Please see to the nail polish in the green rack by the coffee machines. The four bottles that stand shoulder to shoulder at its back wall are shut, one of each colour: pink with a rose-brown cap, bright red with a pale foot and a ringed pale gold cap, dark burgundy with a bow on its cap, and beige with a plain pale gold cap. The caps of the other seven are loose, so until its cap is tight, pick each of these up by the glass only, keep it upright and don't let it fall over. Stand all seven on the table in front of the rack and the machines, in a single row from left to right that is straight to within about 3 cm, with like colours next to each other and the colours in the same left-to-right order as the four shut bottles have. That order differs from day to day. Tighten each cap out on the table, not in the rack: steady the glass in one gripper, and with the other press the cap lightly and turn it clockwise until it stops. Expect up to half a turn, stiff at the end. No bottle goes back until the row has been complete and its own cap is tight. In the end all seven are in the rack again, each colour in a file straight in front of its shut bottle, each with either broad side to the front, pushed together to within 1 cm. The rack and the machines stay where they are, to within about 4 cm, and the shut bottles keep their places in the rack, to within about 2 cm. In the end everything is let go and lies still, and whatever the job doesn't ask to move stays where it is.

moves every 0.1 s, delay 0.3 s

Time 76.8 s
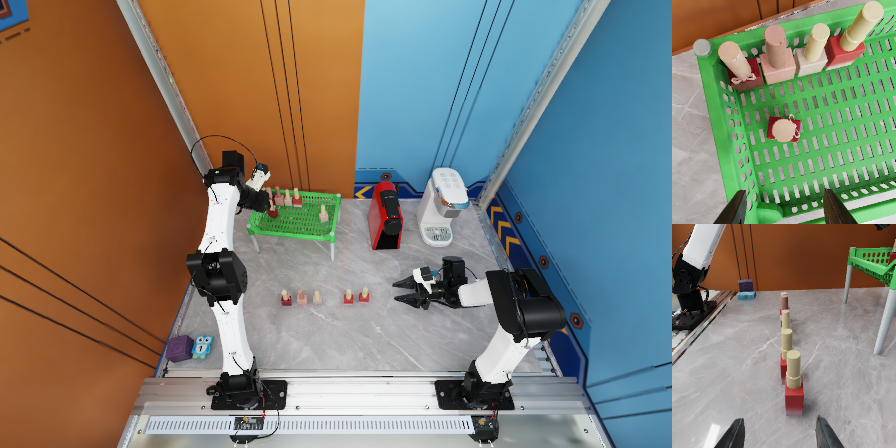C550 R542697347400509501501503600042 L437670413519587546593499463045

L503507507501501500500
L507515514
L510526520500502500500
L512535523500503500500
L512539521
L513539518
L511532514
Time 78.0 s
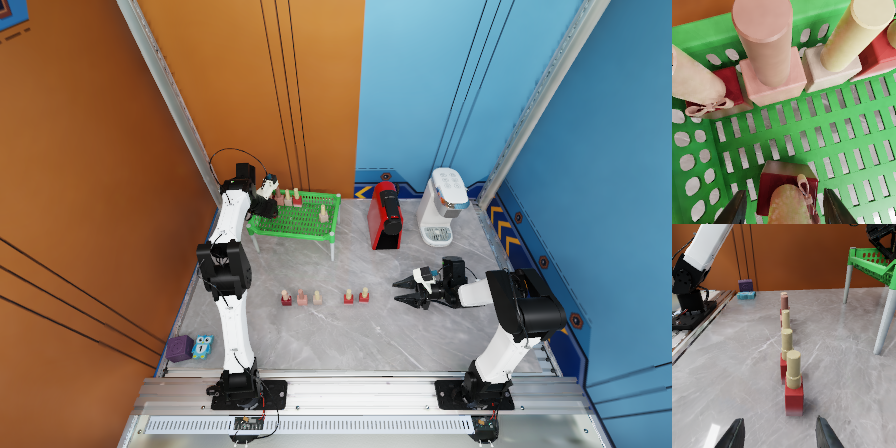C550 R542697347400509501501503600042 L440687421521587545592499460045

L504507500
L504507499
L503507499
L502506499
L500503499
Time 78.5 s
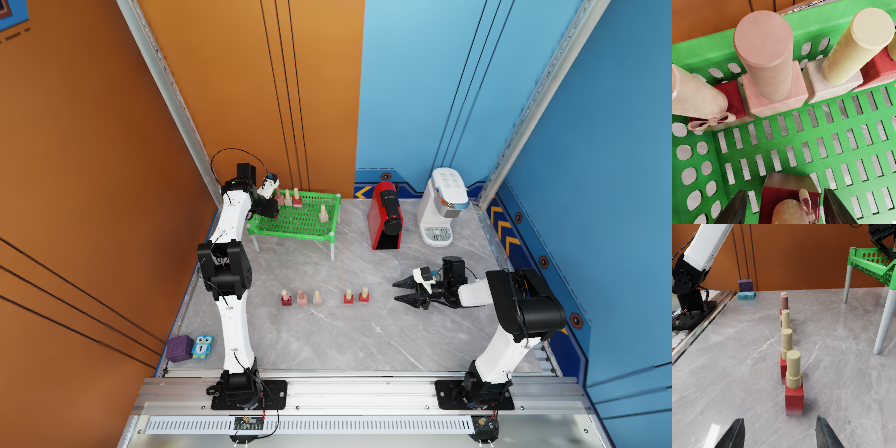C550 R542697347400509501501503600042 L440687423521586547591500460045

L498501500499499501495
L498501500499499501495
hold
hold
L499498499
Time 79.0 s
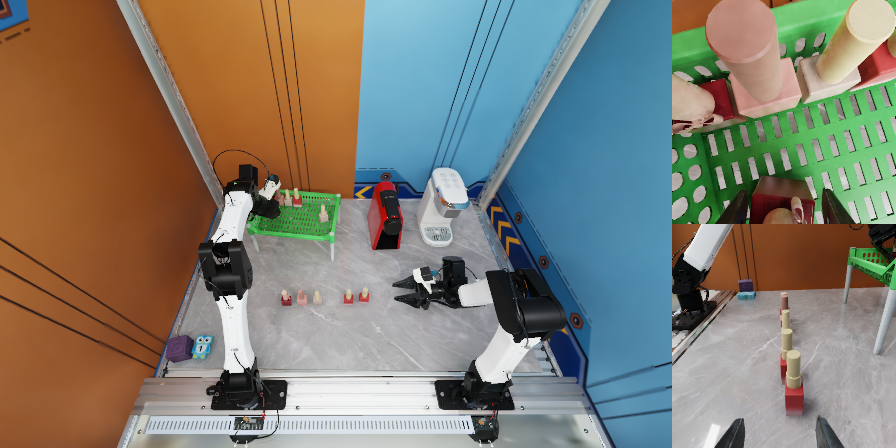C550 R542697347400509501501503600042 L441689422521586546592500460042

L500497499
L500497499500500500460
L500497500500500500460
L500498500500500500469
L501498501501500499469
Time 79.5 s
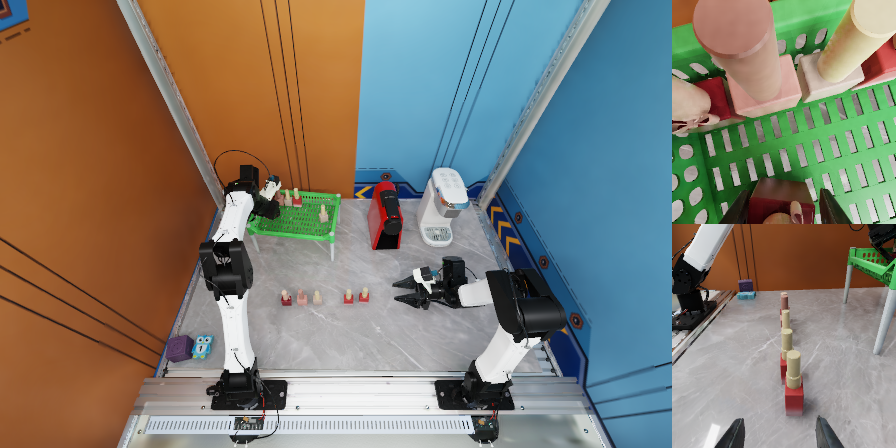C550 R542697347400509501501503600042 L441689422520587546592500460037

L501498501501500499469
L500487495
L500476490
L500462482
L499448475
L498445465504496500490
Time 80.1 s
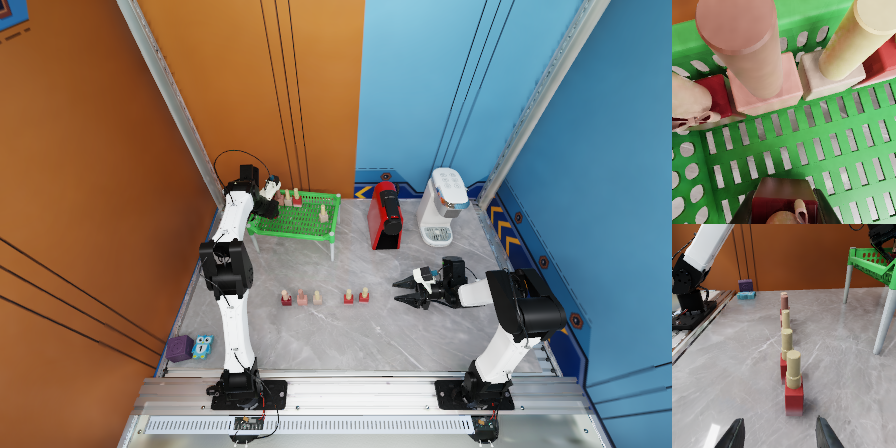C550 R542697347400509501501503600042 L441689422520587545592499460032

L497446457505492500490
L496456454505490500490
L496468458506488501490
L496481461506486501490
L497488460505485501490
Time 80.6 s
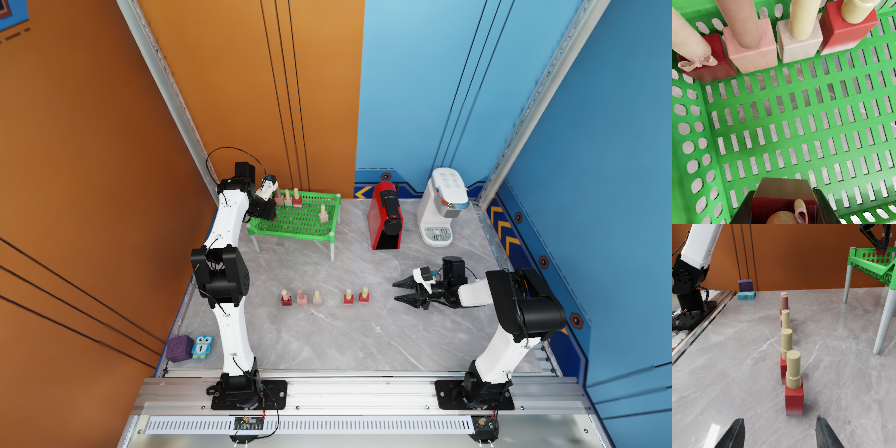C550 R542697347400509501501503600042 L441681412519589542593498463032

L497485475506488501490
L499484476508489501490
L499487473508490501490
L500494461506489501490
L500489473507491501490
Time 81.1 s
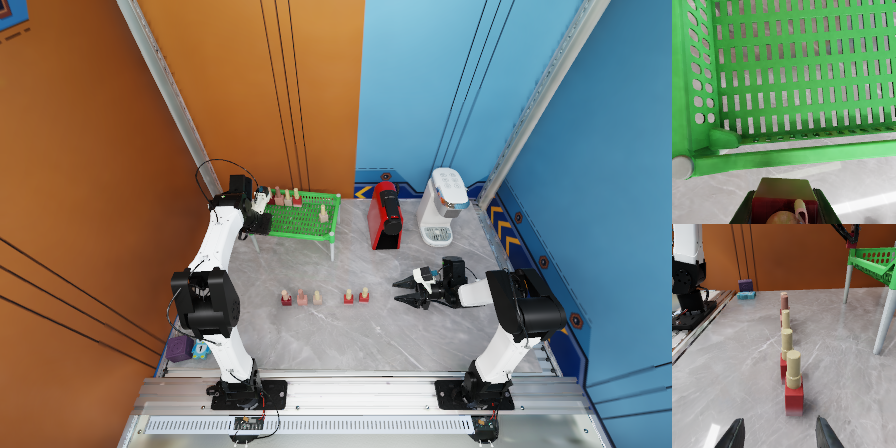C550 R542697347400509501501503600042 L440677393511589544598498479032

L501491475508492501490
L502496473507493501490
L503504463505493501490
L502498474506495501490
L502498476507495501490
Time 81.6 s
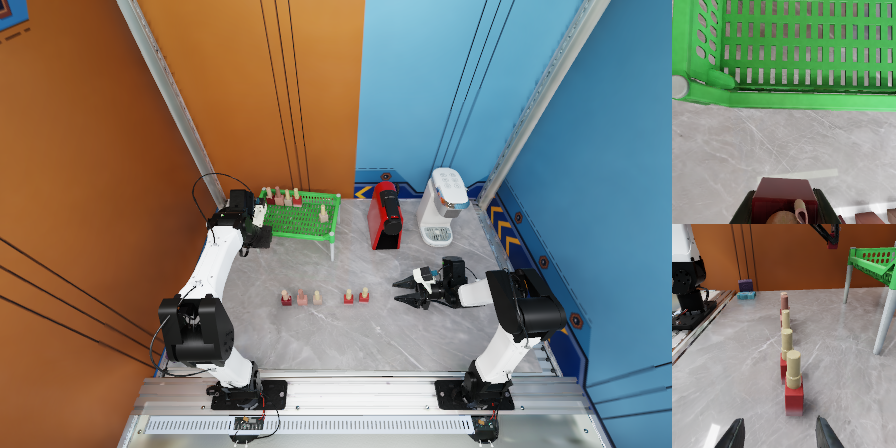C550 R542697347400509501501503600042 L440677381506588546599499488032

L502501474507495501490
L504508464505494500490
L503503474505495500490
L502505477506495500490
L502511476505495501490
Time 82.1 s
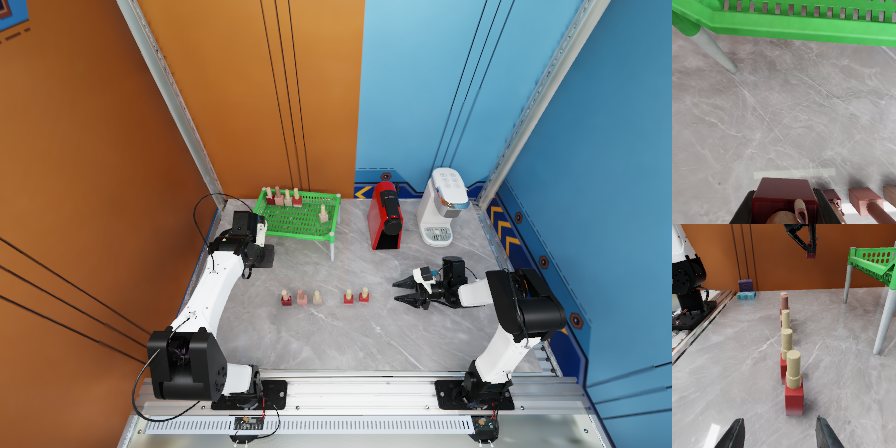C550 R542697347400509501501503600042 L443682366503589546600500494032

L503519468504495501490
L501525475505495501490
L499530486506496501490
L498530494506496501490
L499531502506497501490
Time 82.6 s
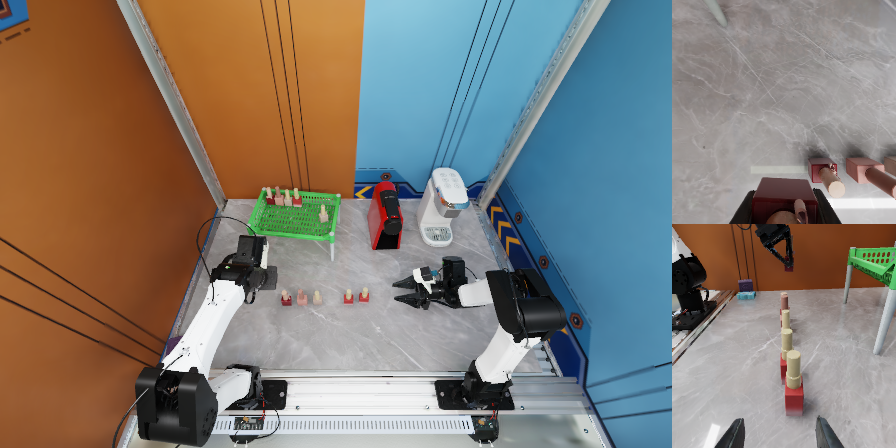C550 R542697347400509501501503600042 L445689352501589546600500498032

L499529507508498500490
L499527510508498500490
L499525510507499500490
L499520511507499500490
L499515510508499500490
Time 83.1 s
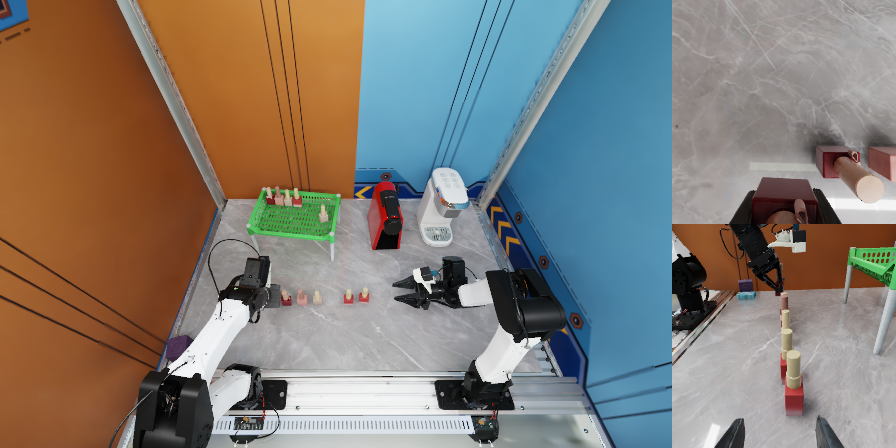C550 R542697347400509501501503600042 L445705347499589545600500501032

L499512509507499500490
L499509508506499500490
L499507507506499501490
L498506506505500501490
L498507504504500501490
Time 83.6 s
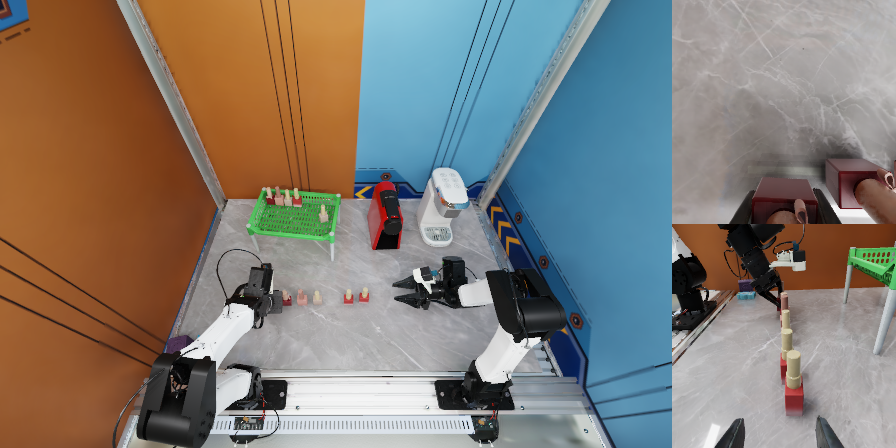C550 R542697347400509501501503600042 L445715348500588547600500501032

L498507504504500501490
L499508503504500501490
L498505502504500501490
L498502503504500501490
L498500502503500501490
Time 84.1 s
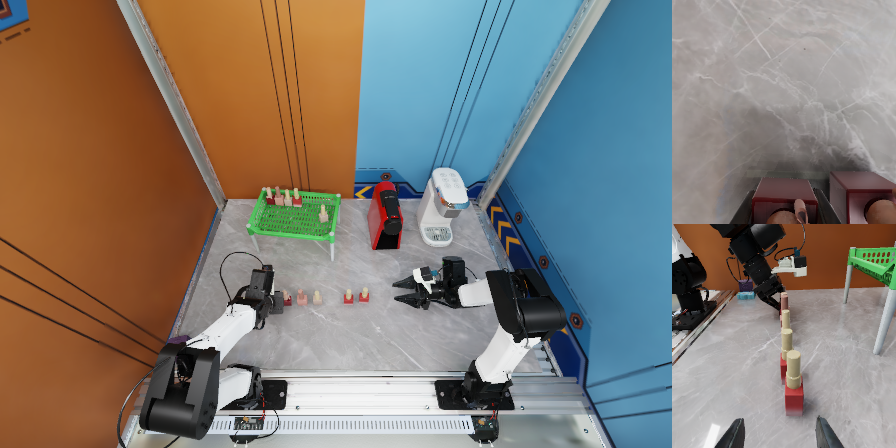C550 R542697347400509501501503600042 L445717349500588548600500501032

L498500501
hold
hold
L499500500502500501514
L499500500502500501509
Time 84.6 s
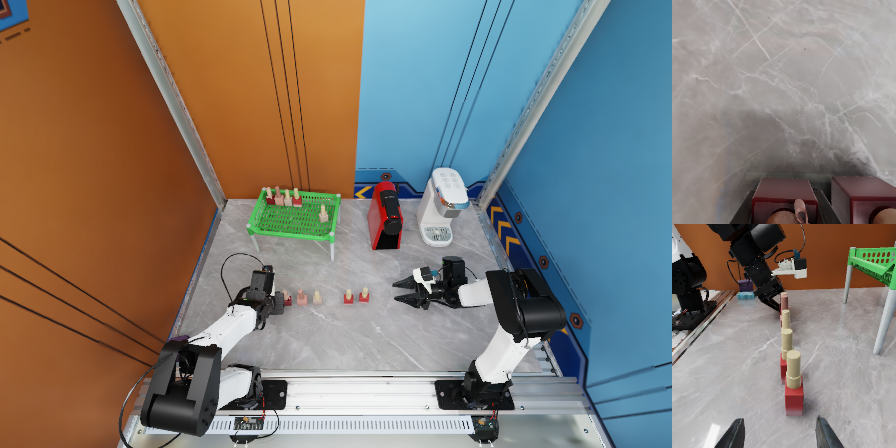C550 R542697347400509501501503600042 L445719349500587549600500501032

L499500499501500501508
hold
L499498501
hold
hold
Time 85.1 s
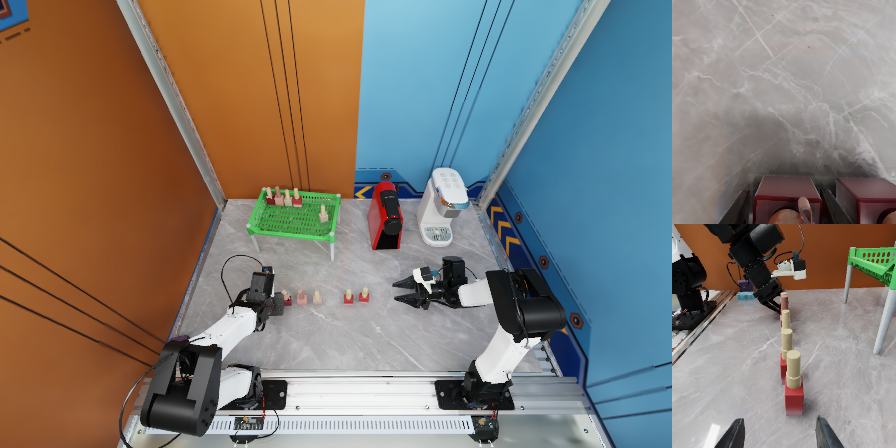C550 R542697347400509501501503600042 L445719349499586550600500502041

L501488500
L501476500
L500457500
L500444501
L502440499497499500500
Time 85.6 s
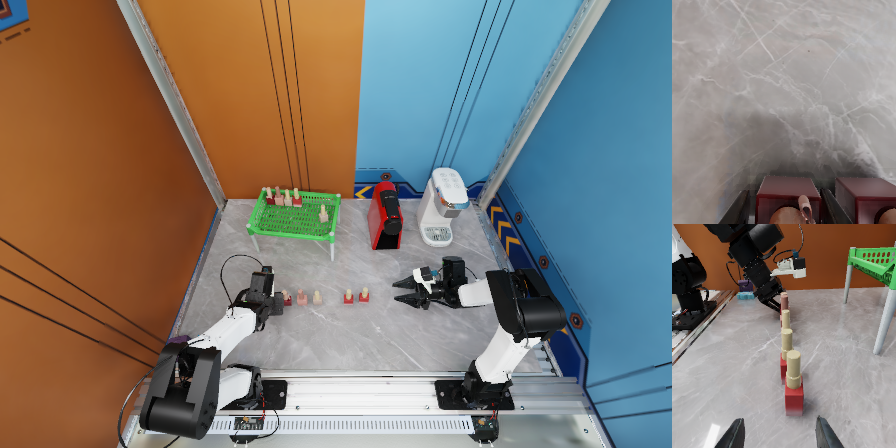C550 R542697347400509501501503600042 L445718349499586551600501502041

L503444495494499501500
L513451501494495501500
L521454508495491501500
L528458519496487501500
L528461526498484501500
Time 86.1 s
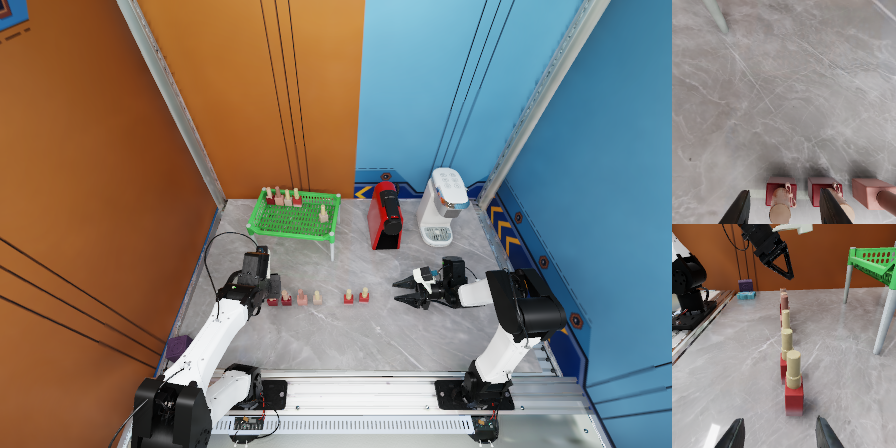C550 R542697347400509501501503600042 L446693354499582558600500501041

L529465531500481502500
L530468534501480502500
L533477539501481502500
L534484542501481502500
L536495544501483502500
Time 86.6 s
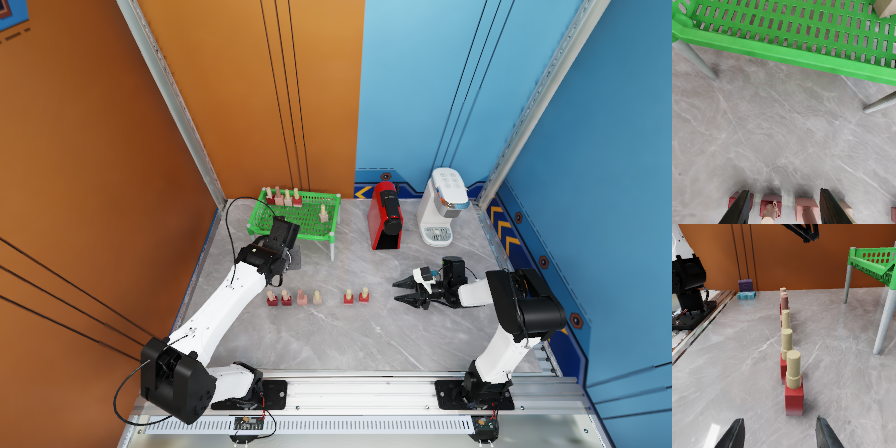C550 R542697347400509501501503600042 L462673366494580559600500510041

L538502544501484503500
L538507544501486503500
L538509544501487503500
L529509535500488503500
L521509526499489504500
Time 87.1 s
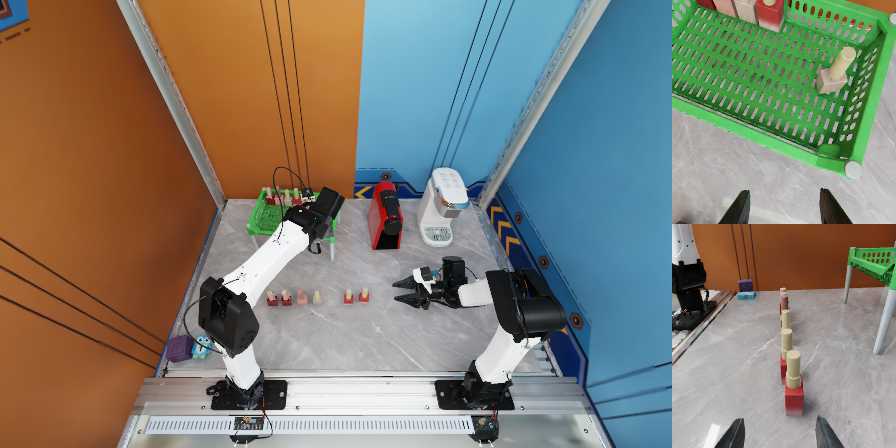C550 R542697347400509501501503600042 L482666387485577562597499525041

L506510510498492505500
L497510500497494505500
L491511493495496505500
L492509496496497504500
L494508497497497503500
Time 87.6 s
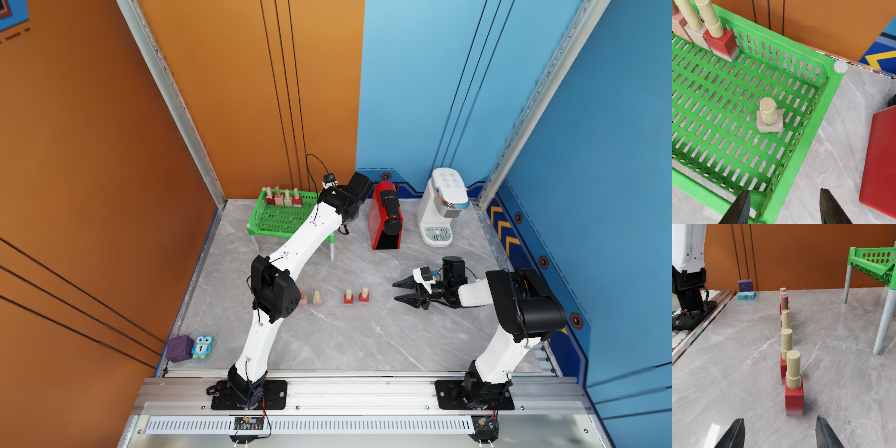C550 R542697347400509501501503600042 L496667402480574564594497534041

L496507498498497503500
L497507499498498503500
L498506500
L499505500
L500502500
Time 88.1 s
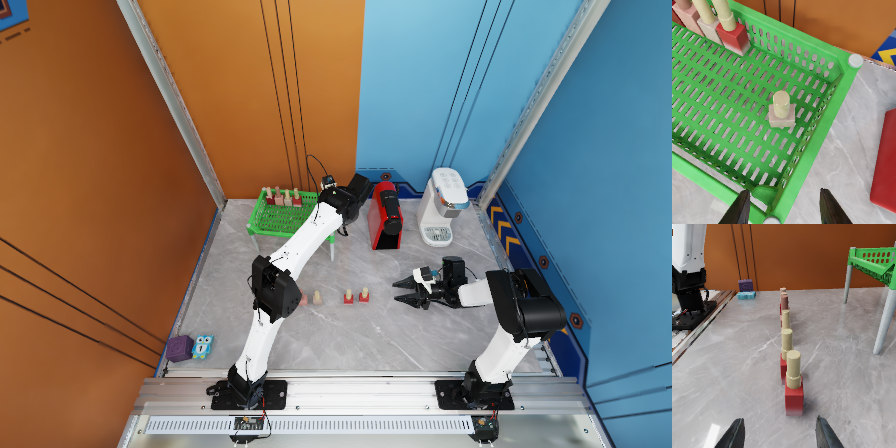C550 R542697347400509501501503600042 L494667400477575562593500536041

hold
hold
hold
hold
hold
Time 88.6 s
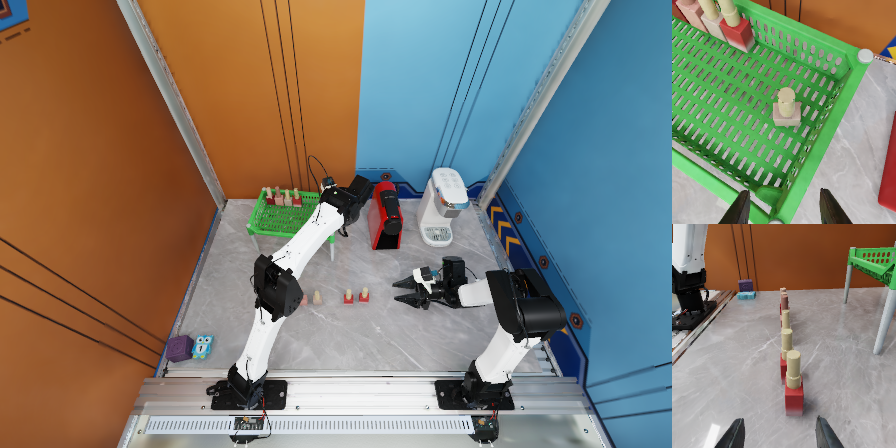C550 R542697347400509501501503600042 L494669400474576560593503537041

L497504506499504499500
L494507512497507499500
L492511518495512498500
L488510523494515497500
L487513526492517496500
L491514525492519496500
L496520526492519496500
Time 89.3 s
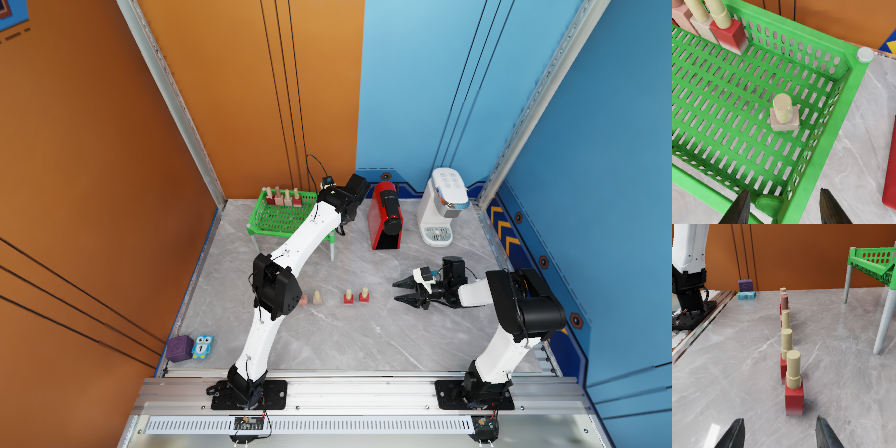C550 R542697347400509501501503600042 L492671403477577559595504532041

L500524526492519496500
L505529524494515496500
L507532521495510496500
L509528515497507496500
L509521514499505496500
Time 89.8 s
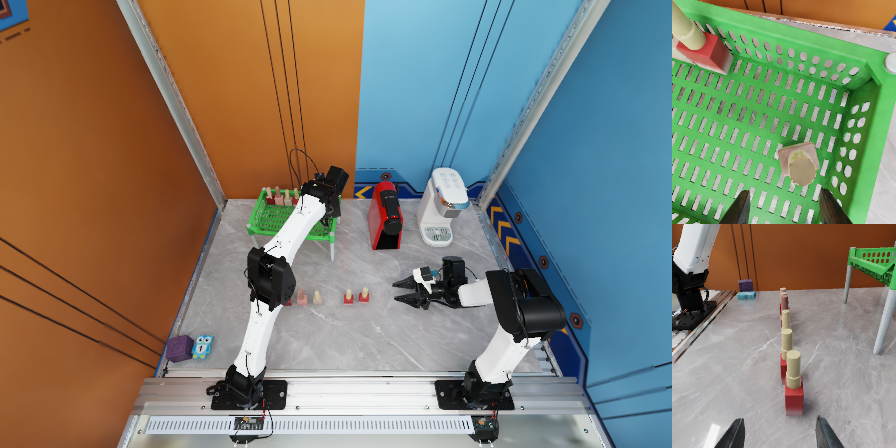C550 R542697347400509501501503600042 L486679412487584553598504517041

L505517509499504497500
L503512507499503497500
L504508504499503497500
L505508503499503497500
L505508503499503497500
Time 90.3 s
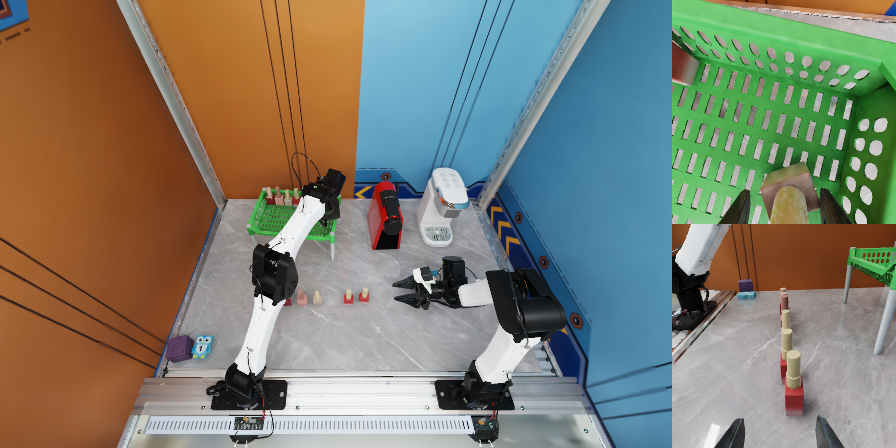C550 R542697347400509501501503600042 L487686417491586551599503512041

L505508503499503497500
L504507502499503498500
L503507501
L503506499
L503504498
